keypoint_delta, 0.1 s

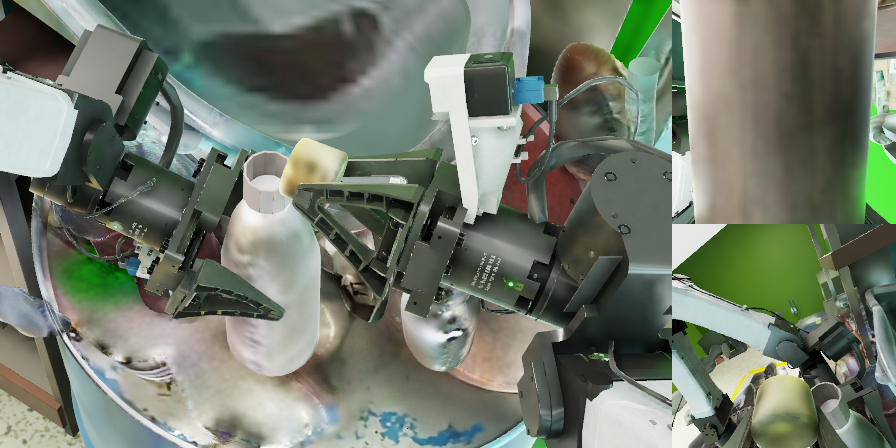R 37 474 366, -93 -3 36, 31 44 84, 37. L 20 625 405, 92 32 -23, 26 -4 97, 75. Camera 784, 8 81 58, 100 -10 0

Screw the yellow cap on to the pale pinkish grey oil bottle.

R497468507506538517483495457 L506488499479529468501527545
